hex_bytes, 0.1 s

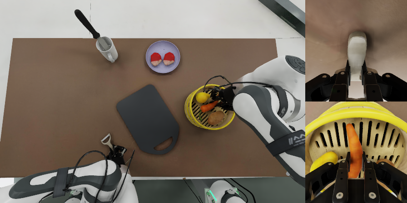R 305 653 69, -18 97 -18, 69 0 -73, 24. L -210 730 -163, -40 82 42, -72 0 -69, 18. Camera 746, 0 99 12, 100 0 0

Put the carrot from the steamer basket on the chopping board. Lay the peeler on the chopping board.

7FE8047E3801802808FFE7ED8007E5800800800FFE
